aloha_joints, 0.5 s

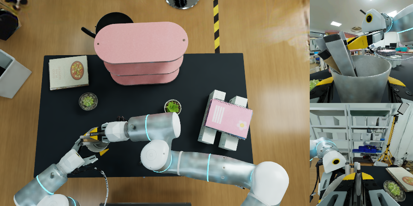R joints -83 38 -31 118 -5 78 -11, 676 214 244, -10 95 -30, 99 11 0, 10. L joints 63 108 42 134 34 83 21, 653 200 168, 68 -71 -19, -72 -70 0, 109. Camera 645 -67 1207, 18 0 -98, 2 -100 0
[1.103, 1.881, 0.734, 2.337, 0.595, 1.449, 0.374, 0.78, -1.447, 0.662, -0.533, 2.053, -0.095, 1.369, -0.191, 0.07]

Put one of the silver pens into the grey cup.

[1.103, 1.881, 0.734, 2.337, 0.595, 1.449, 0.374, 0.49, -1.562, 0.833, -0.415, 2.106, -0.146, 1.231, -0.131, 0.23]
